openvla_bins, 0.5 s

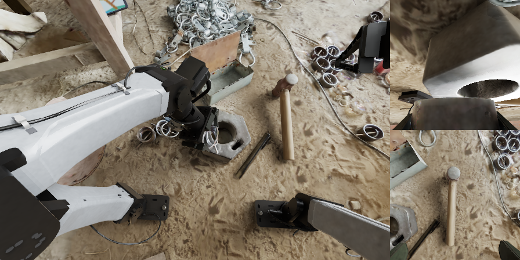R 319 -126 292, 5 -11 99, 100 0 -5, 92. L 46 22 472, 52 48 70, 37 -87 32, 77. Camera 542, -4 -38 -92

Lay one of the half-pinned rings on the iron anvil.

128 128 128 128 128 128 255 129 132 136 128 129 127 97
